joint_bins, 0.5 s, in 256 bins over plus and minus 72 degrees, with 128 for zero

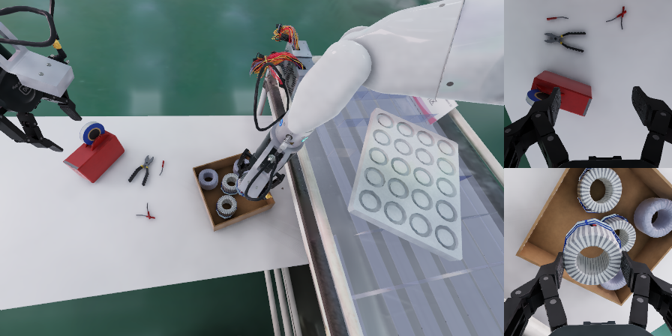R joints 122 -71 -124 73 107 49 172, 410 -113 130, 4 17 -99, 57 81 16, 62. L joints -128 64 118 -14 57 95 20, 458 294 287, -3 -17 -98, -98 17 0, 77. Camera 147 -4 717, 46 -18 -87, -9 -98 15

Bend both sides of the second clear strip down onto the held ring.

128 120 124 124 127 134 129 117 128 128 128 128 128 128 128 202
